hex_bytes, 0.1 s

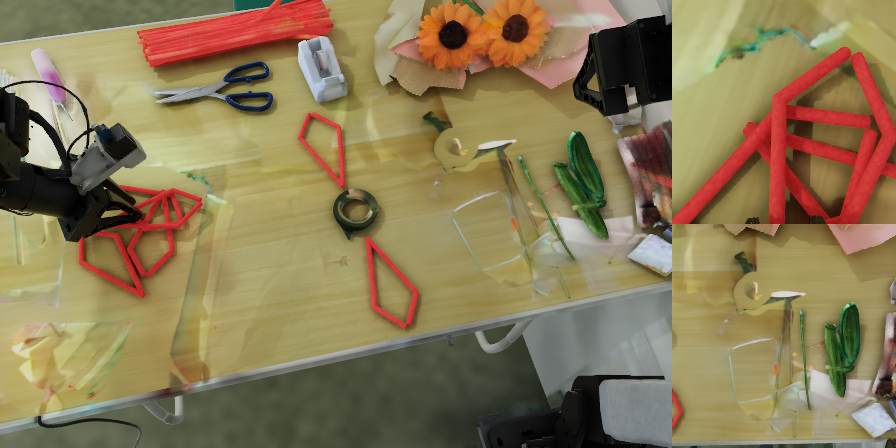R 286 394 358, -9 88 46, 98 -1 22, 92. L -262 682 369, 60 77 22, 51 -15 -85, 23. Camera 703, 3 89 46, 100 -3 0

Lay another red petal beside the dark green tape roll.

80080080080080080000080A7F881E800800800C03
